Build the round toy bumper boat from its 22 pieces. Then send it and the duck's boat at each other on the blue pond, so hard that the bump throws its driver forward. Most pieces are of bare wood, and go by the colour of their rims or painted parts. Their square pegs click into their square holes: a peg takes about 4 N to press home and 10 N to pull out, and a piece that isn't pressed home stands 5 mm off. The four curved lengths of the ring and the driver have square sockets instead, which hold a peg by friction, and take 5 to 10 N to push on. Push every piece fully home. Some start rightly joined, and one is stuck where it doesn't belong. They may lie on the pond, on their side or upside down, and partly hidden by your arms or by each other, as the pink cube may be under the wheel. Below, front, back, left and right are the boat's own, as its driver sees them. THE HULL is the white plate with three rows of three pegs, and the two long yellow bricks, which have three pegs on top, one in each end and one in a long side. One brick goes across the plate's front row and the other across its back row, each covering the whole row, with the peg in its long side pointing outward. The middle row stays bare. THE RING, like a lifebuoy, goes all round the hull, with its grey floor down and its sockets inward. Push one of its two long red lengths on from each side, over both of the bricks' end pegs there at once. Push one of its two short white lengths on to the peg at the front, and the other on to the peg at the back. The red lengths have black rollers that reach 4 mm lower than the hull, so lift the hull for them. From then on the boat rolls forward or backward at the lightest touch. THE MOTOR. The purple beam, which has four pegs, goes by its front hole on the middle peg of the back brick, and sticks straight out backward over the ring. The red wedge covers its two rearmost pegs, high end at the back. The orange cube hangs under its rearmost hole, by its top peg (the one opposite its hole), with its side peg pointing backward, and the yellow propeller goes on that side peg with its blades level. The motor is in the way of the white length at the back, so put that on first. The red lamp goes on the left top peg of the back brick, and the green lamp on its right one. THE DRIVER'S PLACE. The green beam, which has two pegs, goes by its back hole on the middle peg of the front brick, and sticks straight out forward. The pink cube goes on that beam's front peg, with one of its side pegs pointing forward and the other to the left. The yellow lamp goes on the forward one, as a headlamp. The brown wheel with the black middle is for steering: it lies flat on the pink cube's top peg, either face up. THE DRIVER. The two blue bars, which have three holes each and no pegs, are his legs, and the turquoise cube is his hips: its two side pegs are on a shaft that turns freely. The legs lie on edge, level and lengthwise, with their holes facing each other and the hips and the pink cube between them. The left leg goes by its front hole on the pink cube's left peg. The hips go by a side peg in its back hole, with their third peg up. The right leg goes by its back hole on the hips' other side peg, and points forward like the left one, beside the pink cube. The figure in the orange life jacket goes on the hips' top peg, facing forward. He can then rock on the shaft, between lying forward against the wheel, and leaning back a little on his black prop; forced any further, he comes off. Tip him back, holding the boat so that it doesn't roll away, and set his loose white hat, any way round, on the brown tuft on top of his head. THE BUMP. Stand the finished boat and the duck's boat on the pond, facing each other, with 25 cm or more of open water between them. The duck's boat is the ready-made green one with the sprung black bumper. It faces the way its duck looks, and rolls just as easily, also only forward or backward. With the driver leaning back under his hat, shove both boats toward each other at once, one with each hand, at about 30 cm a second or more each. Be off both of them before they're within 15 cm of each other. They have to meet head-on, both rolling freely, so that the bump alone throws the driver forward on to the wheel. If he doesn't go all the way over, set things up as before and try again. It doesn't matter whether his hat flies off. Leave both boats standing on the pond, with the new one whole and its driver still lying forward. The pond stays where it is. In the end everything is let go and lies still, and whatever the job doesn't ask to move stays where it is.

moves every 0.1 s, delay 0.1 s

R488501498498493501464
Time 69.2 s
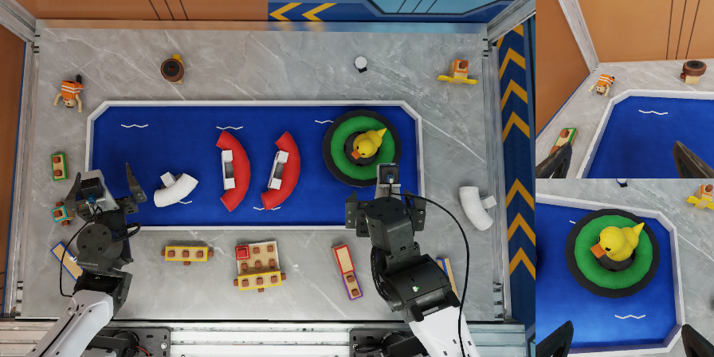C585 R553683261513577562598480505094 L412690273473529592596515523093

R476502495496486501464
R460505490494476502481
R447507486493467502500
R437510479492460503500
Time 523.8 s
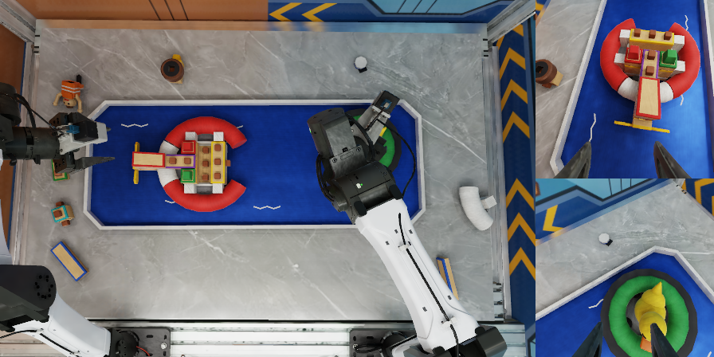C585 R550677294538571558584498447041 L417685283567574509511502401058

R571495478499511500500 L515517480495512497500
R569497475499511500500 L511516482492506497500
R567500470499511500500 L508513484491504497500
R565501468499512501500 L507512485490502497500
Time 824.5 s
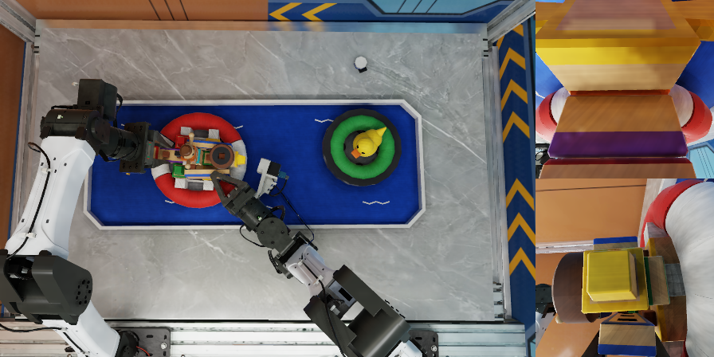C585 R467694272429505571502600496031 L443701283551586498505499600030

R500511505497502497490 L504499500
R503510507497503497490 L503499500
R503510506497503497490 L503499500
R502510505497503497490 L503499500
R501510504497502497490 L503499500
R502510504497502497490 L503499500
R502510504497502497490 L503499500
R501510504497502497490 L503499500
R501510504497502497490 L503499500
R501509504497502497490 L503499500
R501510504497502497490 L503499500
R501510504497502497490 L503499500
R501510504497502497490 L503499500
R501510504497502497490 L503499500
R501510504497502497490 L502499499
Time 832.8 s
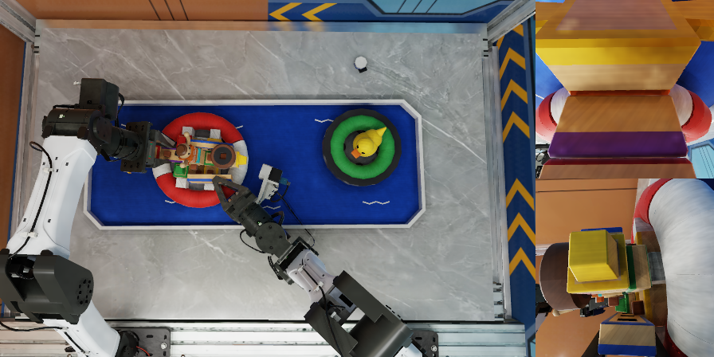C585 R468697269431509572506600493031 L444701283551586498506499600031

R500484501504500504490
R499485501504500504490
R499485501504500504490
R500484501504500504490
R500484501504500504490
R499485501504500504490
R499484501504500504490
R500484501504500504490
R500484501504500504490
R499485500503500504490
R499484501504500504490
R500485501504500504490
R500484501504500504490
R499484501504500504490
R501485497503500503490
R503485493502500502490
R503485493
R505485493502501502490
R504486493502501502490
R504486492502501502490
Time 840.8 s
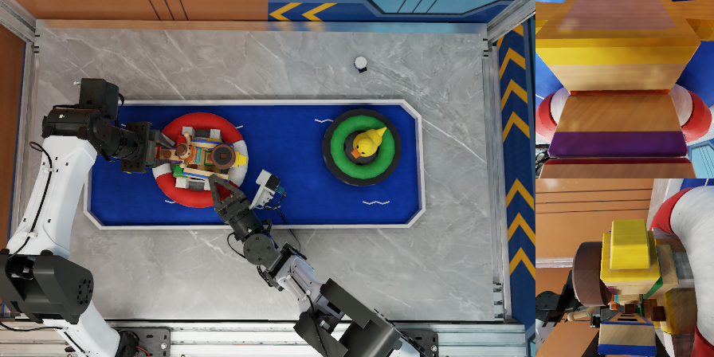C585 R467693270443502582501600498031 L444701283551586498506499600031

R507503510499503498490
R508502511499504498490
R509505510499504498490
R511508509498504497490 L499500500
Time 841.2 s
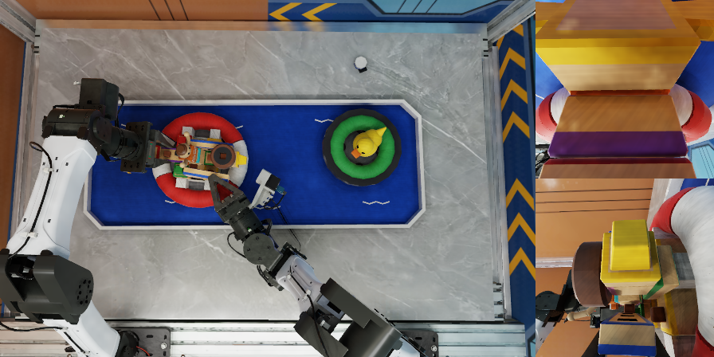C585 R467693270443502582502600498031 L444701283551586498506499600031

R512510509498504497490
R513512508498504496490
R514514509497504496490 L499500500
R515516509497505495490 L498500501500500501490
R516518510497505495490 L498500501
R518520510496505495490 L497500501
R518521510496506494490 L497500501
R519522510496506494490 L497500501
R517520510496506495490 L497500501
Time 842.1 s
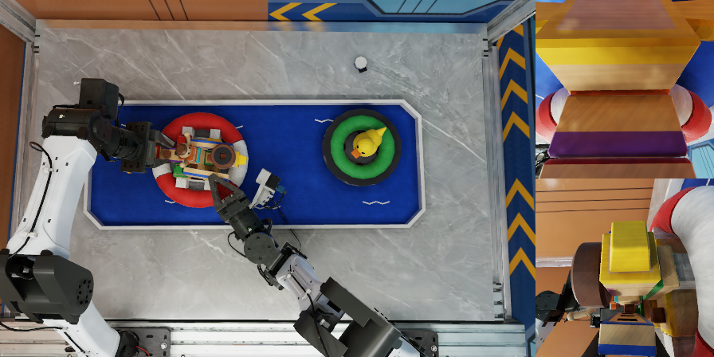C585 R467693270443502582501600499031 L444701283551586498506499600031

R515517509496505495490 L497500501
R513514508496504496490 L497500501
R513514508496504496490 L497500501
R514514508496505496490 L497500501
R514514508496505496490 L497500501
R514514508496505496490 L497500501
R514514508496505496490 L497500501
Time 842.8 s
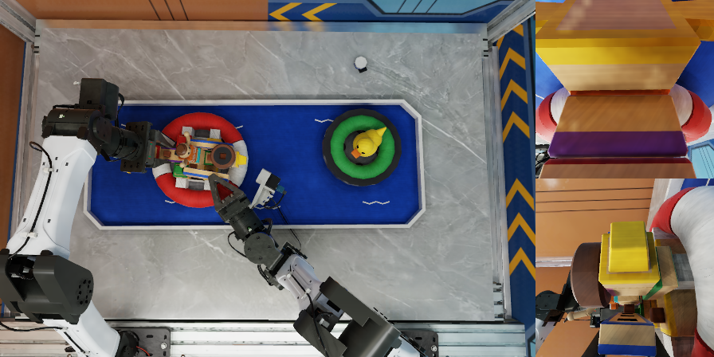C585 R467693270443502582501600499031 L444701283551586498506499600031

R514514508496505496490 L498501501
R514513508497505496490
R512511507497504497490
R511511506497504497490
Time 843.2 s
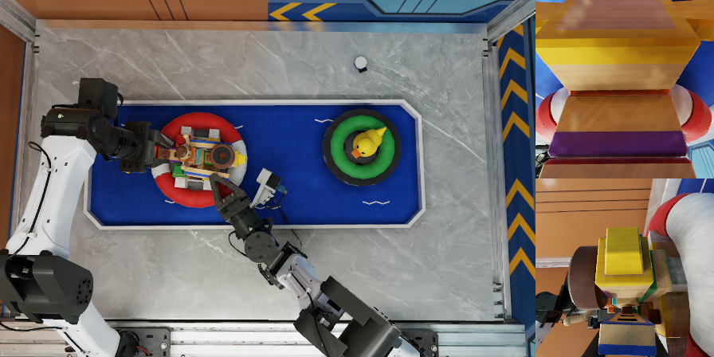C585 R467693271443503582502600498031 L444701283551586498506499600031

R513509508498504498490 L499501499
R514507510499505498490 L499501497499500501490
R514506512500505498490 L500501495498500501490
R515504514501506499490 L500501494497501501490
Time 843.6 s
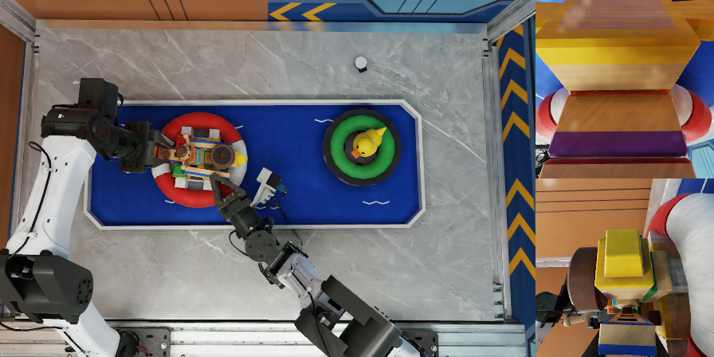C585 R468693271442503582502600498031 L444701283551586498506499600031

R516502516502506499490 L500501492497501501490
R518501518503507500490 L500502490496501501490
R518499519503508500490 L500502488495502501490
R518498519503508500490 L500502488495502501490
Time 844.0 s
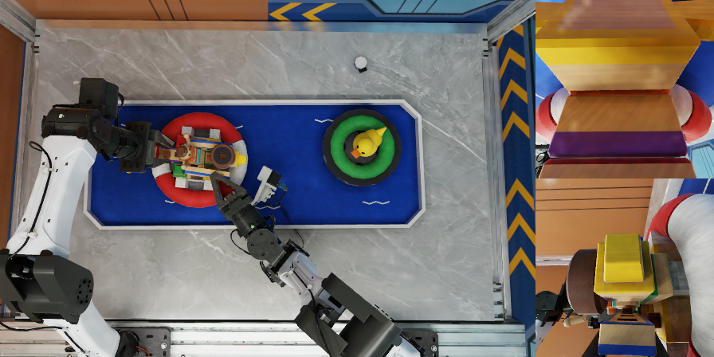C585 R468694272441502581502600499031 L444701283551586498507499600031

R520498521503509500490 L499502486494502501490
R522498522503510500490 L500502483493502501490
R524497524503511500490 L500502481492503501490
R526497526503512501490 L500502479491503501490
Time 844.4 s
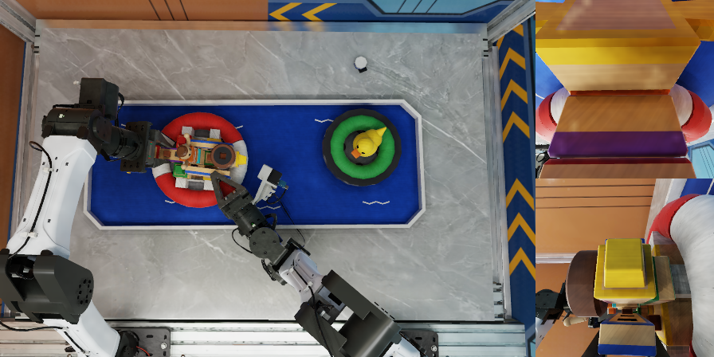C585 R468694272440501580502600501031 L444701283551586498507499600031

R527497527503513501490 L500502477490503501490
R529497529503514501490 L500503474489503501490
R531497530503515501490 L499503472488504501490
R532496531503516501490 L499503470487504501490
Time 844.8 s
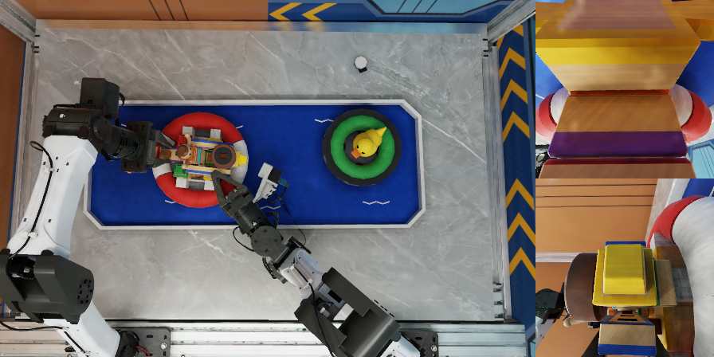C585 R468694273439499579502600502031 L444701283551586498507499600031

R534496532503517501490 L499503468487504501490
R535496533503517501490 L499503466486504501490
R537496534502518501490 L499503464485505501490
R539497534502519501490 L498503462484505501490
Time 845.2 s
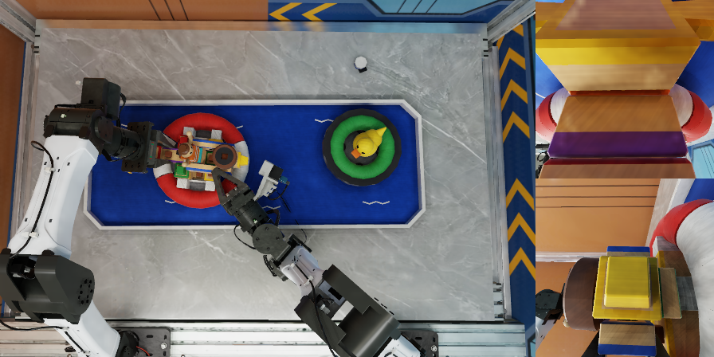C585 R468693274439498579501600503031 L445701283551586497507499600031

R541496535502521501490 L498503459483505502490
R544496537502522501490 L498503457482506502490
R546495539502524501490 L498503454481506502490
R548495540502525501490 L498503451479506502490
R551495542502526501490 L498503449478507502490
R553494544502527501490 L498503446477507502490
R553494544502527501490 L498502446477507502490
R553494544502527501490 L498502446477507502490
R553494543502527501490 L498502446477507502490
R553494543502527501490 L498502446477507502490
R553494544502527502490 L498502446477507502490
R553494543502527501490 L498503446477507502490
R553494543502527501490 L498502446477507502490
R553494543502527501490 L498502446477507502490
R553494543502527502490 L498502446477507502490
R542496535501522501490 L498502457482506501490
R534497528501517501490 L499502465485504501490
R533497527501517501490 L499502467486504501490
R527497523501514501490 L499501474489503501490
R522498519501511500490 L499501479491503501490
R519498516501509500490 L499501483493502501490
R516499513500508500490 L499501486494502501490
R514499512500507500490 L500501488495501500490
R512499510500506500490 L500501490496501500490
R509500508500505500490 L500501493497501500490
R507500507500503500490 L500501495498501500490
R505500505 L500501498499500500490
R504500504500502500490
R505500504 L500501498
R505500505
R505500505
R505500505
R505500505 L500501498
R505500505 L500501498
R505500504 L501501498
R505500504 L501500498
R504500504
R504500504
R504500504 L500501498
R504500504 L500500498
R504500504
R504500504 L500501498
R506500506501504500490 L500501497
R509499508502505500490 L500501497
R511499510503507499490 L500501496
R512499511504508499490 L500501496498501500490
R514498513503508500490 L500501493497501500490
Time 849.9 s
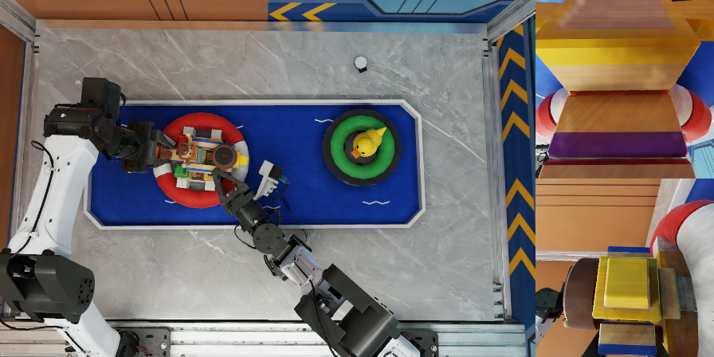C585 R468693274439498579502600504031 L445701283551586497508499600031

R516497515502509500490 L500501491496501501490
R517497517500509501490 L500501488495502501490
R519496519500510501490 L500502485494502501490
R521496520499511501490 L500502483493502501490
R522496521499511501490 L500502481492502501490
R524495523499513501490 L500502478491503501490
R527495524498516501490 L500503475490503501490
R529494526497518501490 L500503472488504501490
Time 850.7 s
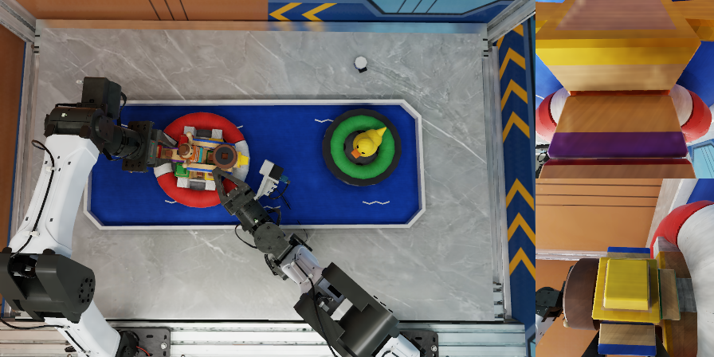C585 R469694274438498579502600505031 L445701283551586497508498600030

R532493527497520502490 L500503469487504501490
R533493528497521502490 L500503467487504501490
R536493530498523501490 L501503464485505501490
R538493531499525501490 L500503461484505502490
R541493532500527501490 L500503458483506502490
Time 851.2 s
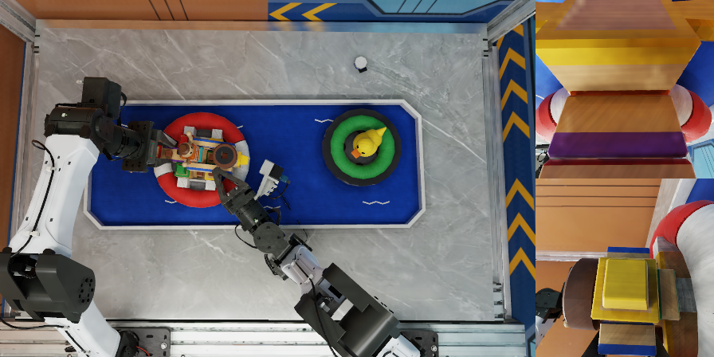C585 R469693274439498579502600504031 L445701283551586497508498600030

R544493533501529501490 L501503455481506502490
R545493534501529501490 L501503454481506502490
R547493536502529501490 L500502451480507502490
R549493537502529501490 L500502449479507502490
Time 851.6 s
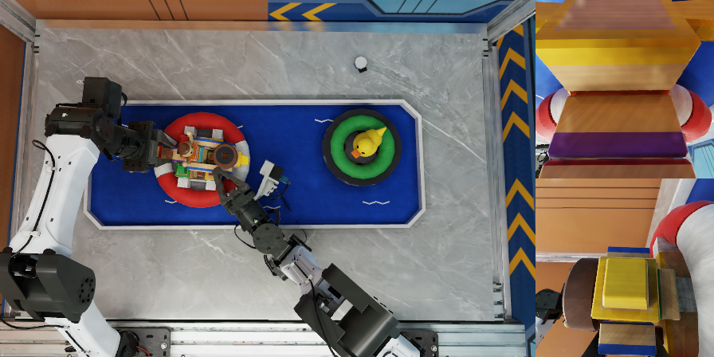C585 R469693274440498580502600504031 L445701283551586497508498600030

R551492539503530500490 L500502447478507502490
R553492541503530500490 L500502444477508502490
R555492543504531500490 L500502442476508502490
R557492544504531500490 L500502440475508502490
R559492546503532501490 L500501438474509502490
R559491545503532501490 L500501438474509502490
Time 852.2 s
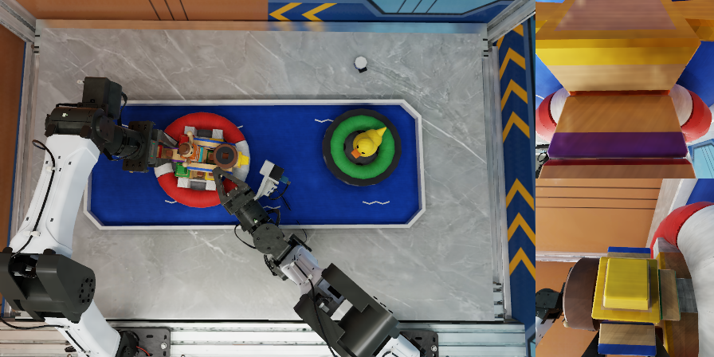C585 R469693274440498580503600505031 L445701283551586497508498600030

R558491545503532501490 L500501438474509502490
R558492545503532501490 L500501438474509502490
R558491545503532501490 L500501438474509502490
R558491545503532501490 L500501438474509502490
R558491545503532501490 L500501438474509502490
R558491545503532501490 L500501438474509502490
R558491545503532501490 L500501438474509502490
R558491545503532501490 L500501438474509502490
R558492545503532501490 L500501438474509502490
R558491545503532501490 L500501438474509502490
R558491545503532501490 L500501438474509502490
R558491545503532501490 L500501438474509502490
R500500500500500500490 L500500500500500500490
hold
R503500502
R503500503 L500500498
R497498496501498500490 L502501502501501500490
R490497490501495501490 L504502505503501499490
R486495486501492501490 L505503508504501499490
R482494483502490501490 L506503510505501499490
R482495483502491501514 L505504509505501499490
R482495484502491501513 L505504509505501499490
R483495484501491501512 L505504509505501499490
R482496484501491501500 L505504509504501499490
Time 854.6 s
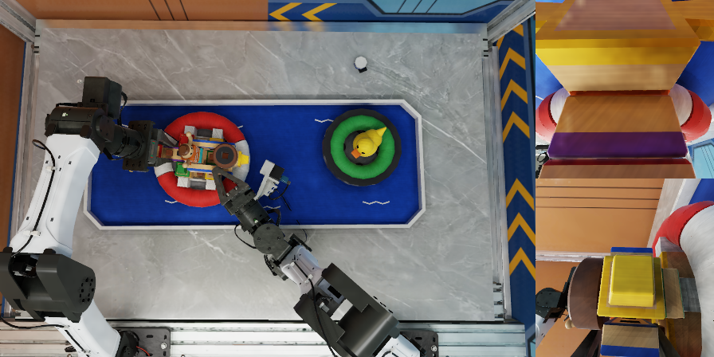C585 R469693274440497580502600506042 L445701284551586498508498600030

R482497483501491500500 L505504509504501499490
R482497484501491500500 L505504509504501499490
R487495477501491501500 L505504509504501499490
R492494470501492501500 L505504508504501499490
R498494464501492501500 L504503508504501500490
R500492460502492501500 L503503507504501500490
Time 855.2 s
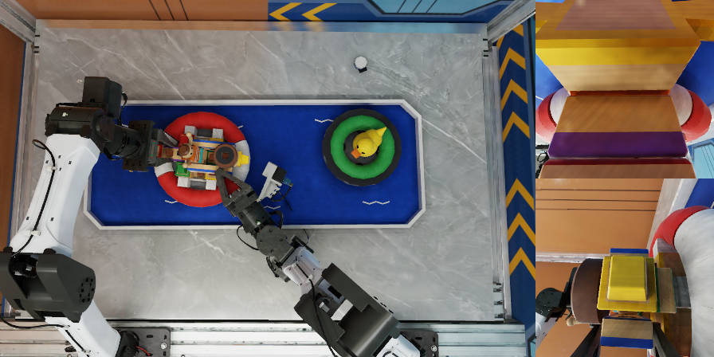C585 R473694272441498581502600505042 L445701284552586498508498600030

R503486463503493497500 L503503507503500500490
R507480468504494493500 L502503507503500500490
R520471483508498482511 L502503506
R529465496512502472511 L502503506
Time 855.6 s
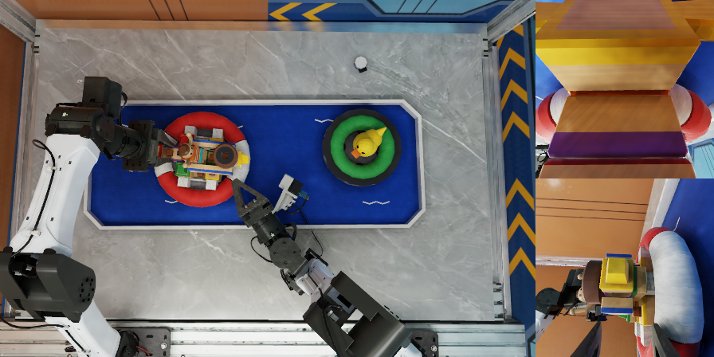C585 R482695267445504583512599503048 L445701284552586498508498600030

R536467507515504461506 L503502505
R537476510514505453500 L503502505
R529486510511504447500 L502502504
R523491512509503444500 L502502504
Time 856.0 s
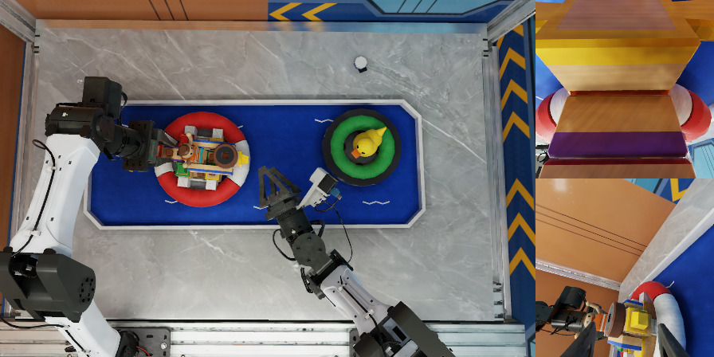C585 R500684276463510592550586511053 L445701284552586498508498600031

R518492516506502442500 L502502504502500500490
R515487520504501441500 L502502503
R511488525501499441500 L502502503
R510491529497498440500 L502502502
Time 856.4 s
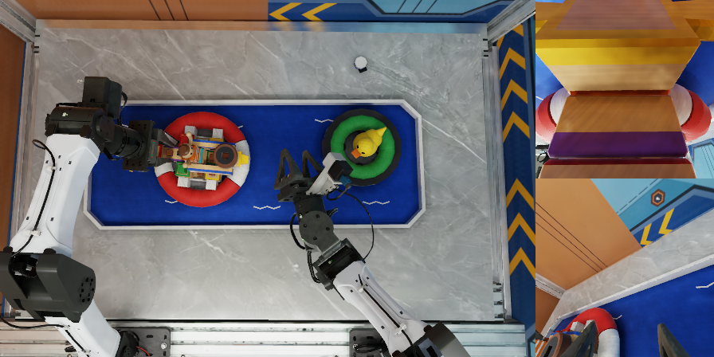C585 R512683284481522596586551505053 L445701284552586498508498600031

R509493536493497442500 L501502502
R509498541488496443500 L501502502501500500490
R508510545483493450500 L501501501
R507517546480491457500
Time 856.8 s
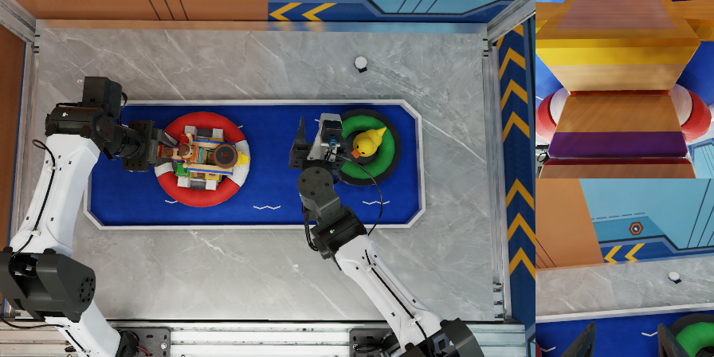C585 R522679301504530595600500496053 L445701284552586498508498600031

R511526546478489470500
R513532545477489480500 L501501500500500501490
R516538541478489495500
R515541537479489506500 L500501499
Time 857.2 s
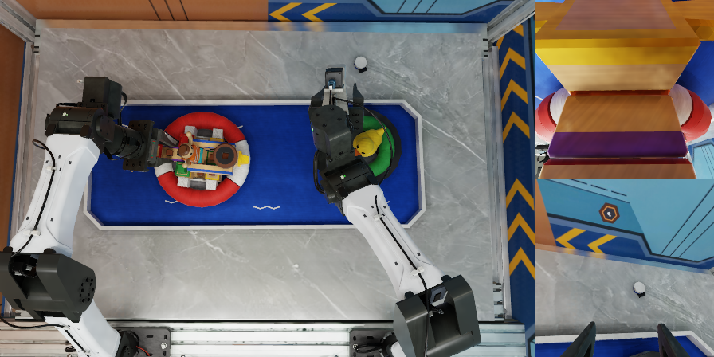C585 R540687321521547586594466496053 L445701284552586498508498600031

R514544530480490516500
R512543525482491523500 L500500499
R504539518485491527500 L500500498
R497534513488492529500 L500500498
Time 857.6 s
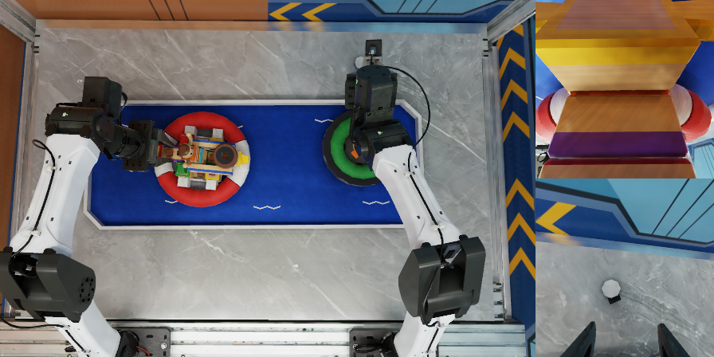C585 R560701332519563575597476496053 L445701284552586498508498600031

R480525511492491525500 L500500498
R467518511496490520500 L500500498
R456506508499489515500 L500500498
R449497505501488511500 L500500498
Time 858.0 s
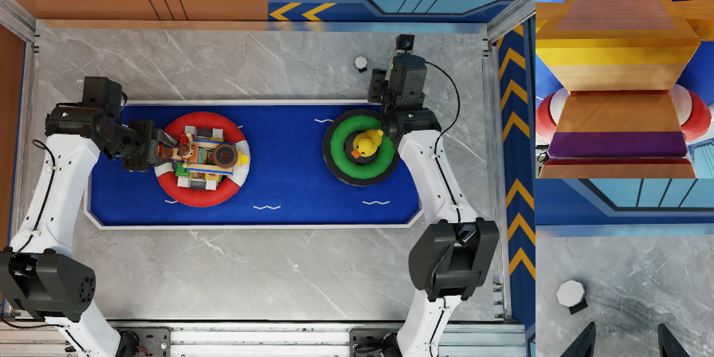C585 R568709334513570570599488493053 L445701284552586498508498600031

R451492504502489509500 L500500498
R453490505503489508500 L500500498
R454490505503490508500 L500500498
R456490504503490508500 L500500498
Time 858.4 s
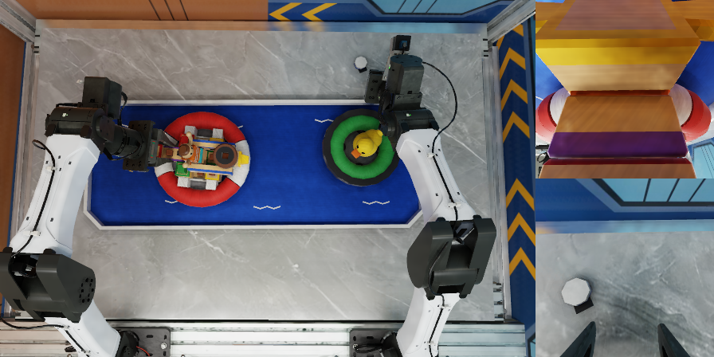C585 R566710334511571569599490494053 L445701284552586498508498600031

R456490504503490509500 L500500498
R456490505503490509500 L500500498
R456490504503490508500
R456490504503490508500
R457490504503490508500
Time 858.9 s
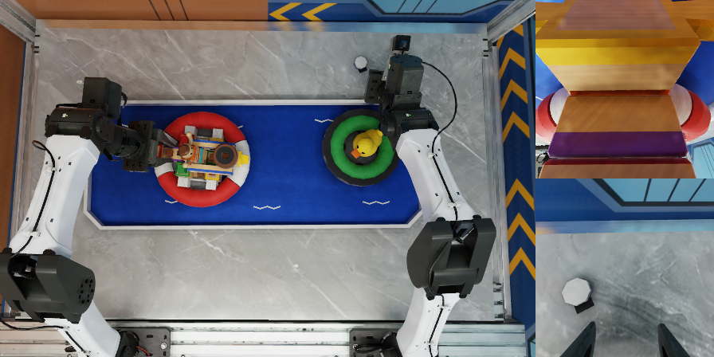C585 R566710334511571570599490494053 L445701284552586498508497600031

R456490504503490508500
R456491504503490508500
R456490505503490508500
R456490504503490508500
R456490505503490508500
R457490505503490509500
R456490505503490509500
R457490504503490508500
R457490504503490508500
R457490504503490508500
R457490504503490508500
R457490504503490508500
R457490504503490508500
R461490504503491508500
R472490505503493506500
R487491505502496505500
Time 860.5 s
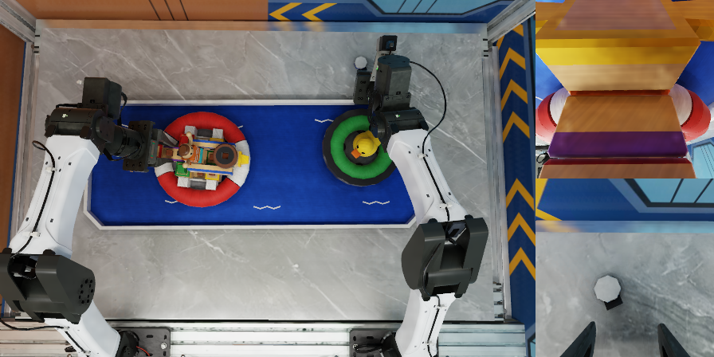C585 R557709334504571570600494500053 L445701284552586498508497600031

R496493504502498503500
R499495503501499503500
R500498501
R500498501
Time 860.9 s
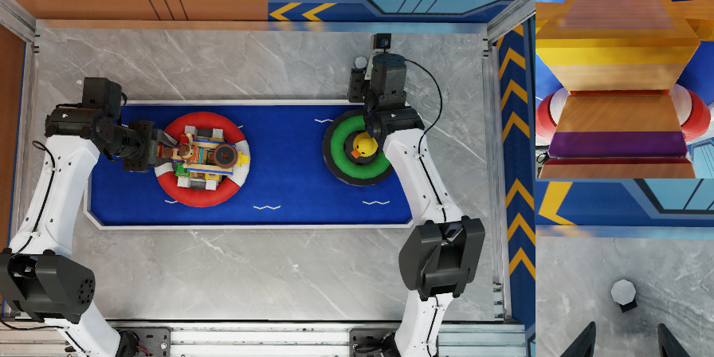C585 R554708335501570571600496502053 L445701284552586498508497600031

R501501507501497502500
R502503511502496502500
R503506514502495502500
R503509510501495502500
R502511508500495501500
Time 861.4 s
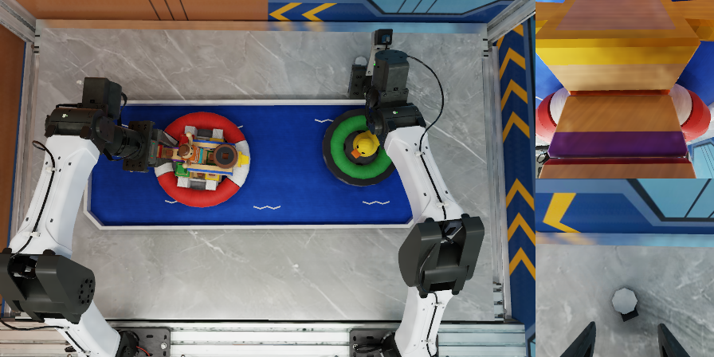C585 R555708338499569573600497504053 L445701284552586498508497600031

R500510508500495501500
R498508510501495500500
R499507508500495500500
R499507503499496500500
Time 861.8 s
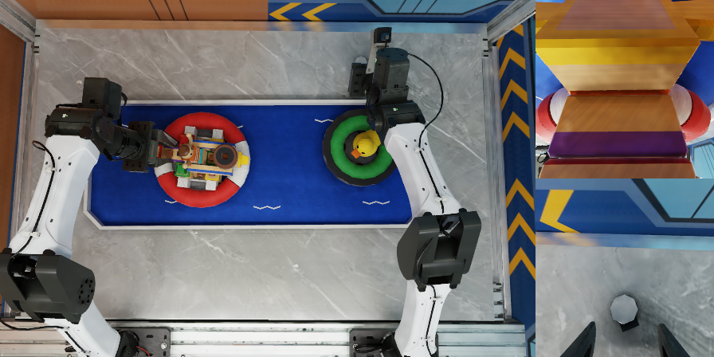C585 R554710340497568573600497506053 L445701284551586498508497600031

R498505499499497500500
R499505497
R499505497
R499505497
R499505497
R500505497
R499506497
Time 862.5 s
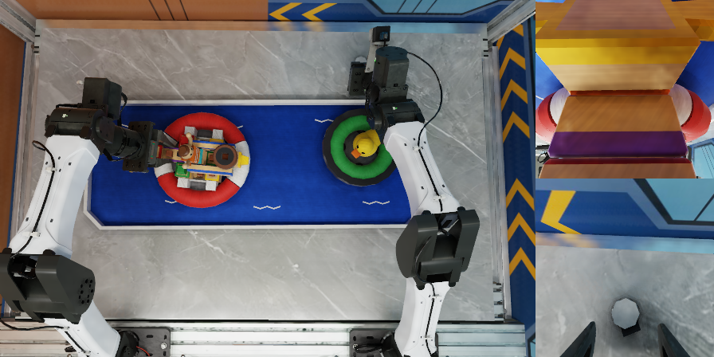C585 R554710340497568573600497507053 L445701283551586498508498600031

R500504498
R500502499
R500502499
R500502499
R500502499
R500502499
R500502499
R500502499
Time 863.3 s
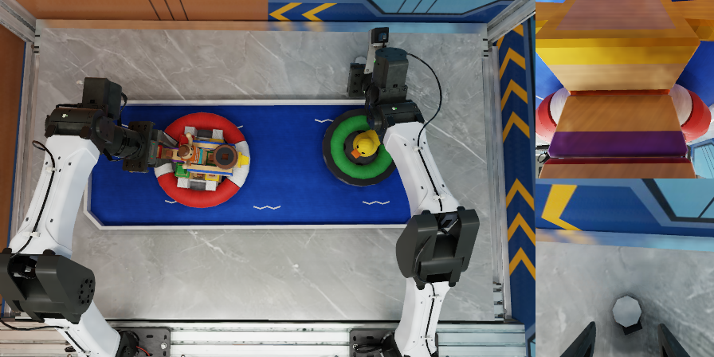C585 R554711340496569572600497508053 L445701283551586498508498600031

hold
hold
hold
R502499501
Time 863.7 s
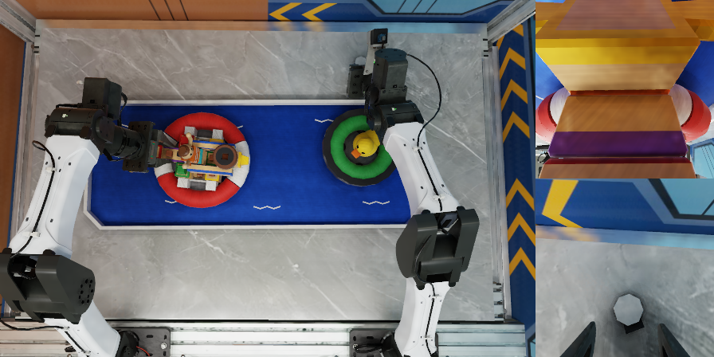C585 R554711339495569572600498509053 L445701283551586498508498600031

R502499501
R501499501
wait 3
R502503504
R503508507500499500500
R503507507
R503510508
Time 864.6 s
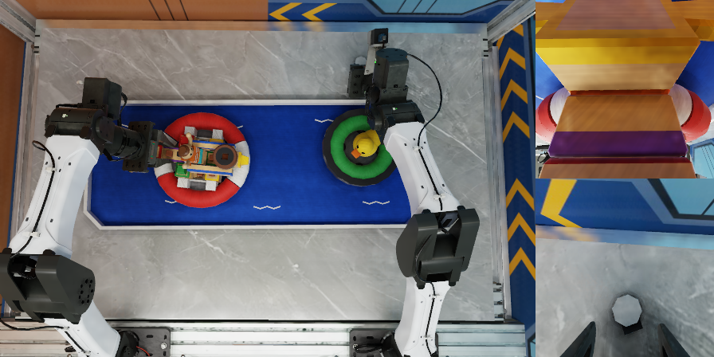C585 R554712340495569572600498509053 L445701283551586498508498600031

R501509508
R500506508
R499506509500499501500
R499506508
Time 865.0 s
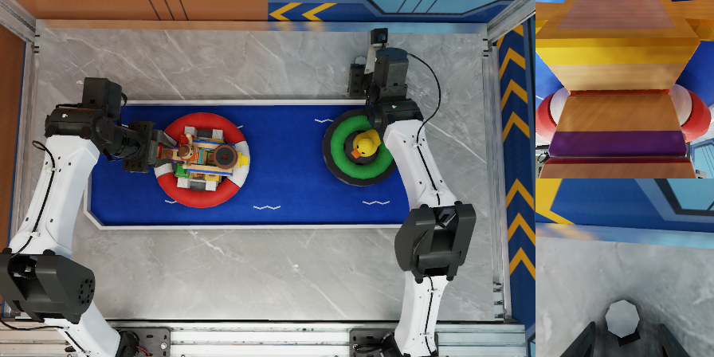C585 R555715341494570572599498510053 L445701283551586498508498600031

R498502507
R497501503500500500500
R497501501
R497501501
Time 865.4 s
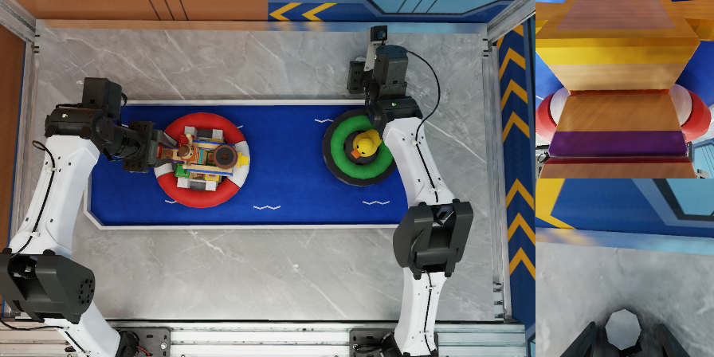C585 R554715343494569572599498510053 L445701283551586498508498600031

R498501501
R498501501
R498501501
R497501501
R497501501
R499501501
hold
R501503500
R500504499
R500503499
R500503499
R501503499
R501503499
R501503499
R500503499
R501503499
R500503499
R500503499
R500503499
R501503499
R501503499
R500503499
R500503499
R500503499499500500495
R500502499499500500495
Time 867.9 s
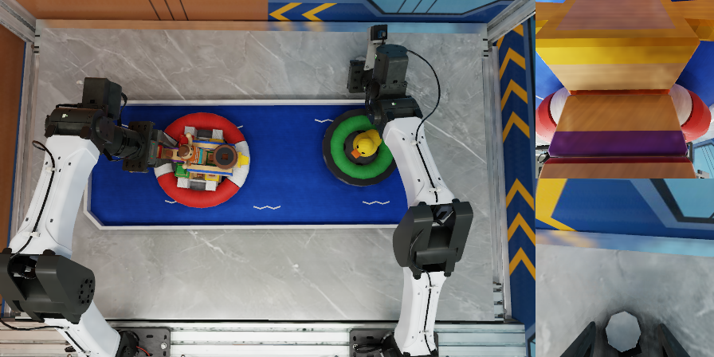C585 R554715343494568573599498510052 L445701283551586498508498600031

R500502500499500500494
R500502500500500500494
R500501500500500500494
R500501500500500500494
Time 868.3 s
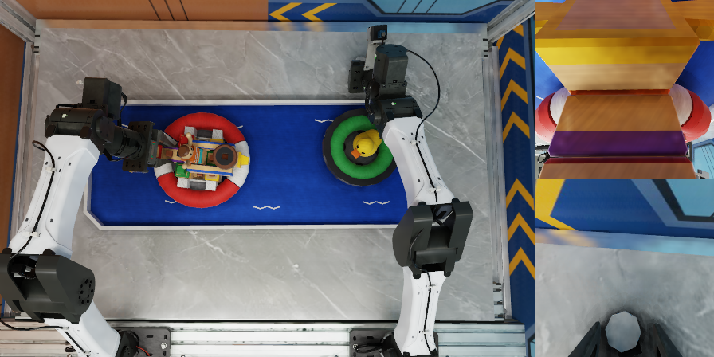C585 R554715343494569572599498510043 L445701283551586498508498600031

R500501500500500500494
R500501500500500500494
R500501500500500500494
R500501500500500500494
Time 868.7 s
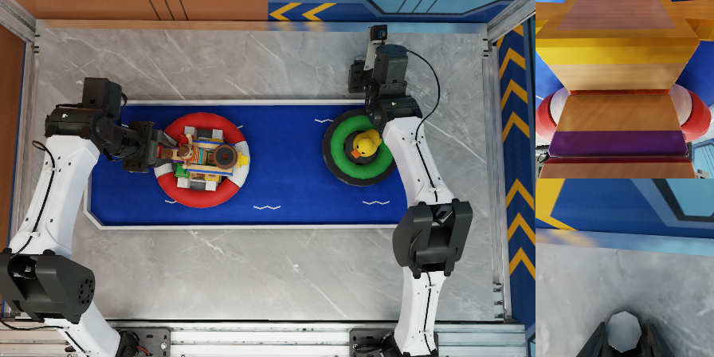C585 R554715343494569572599498510034 L445701283551586498508498600031

R500501499500500500494
R500501500500500500494
R500501500500500500494
R500501500500500500495
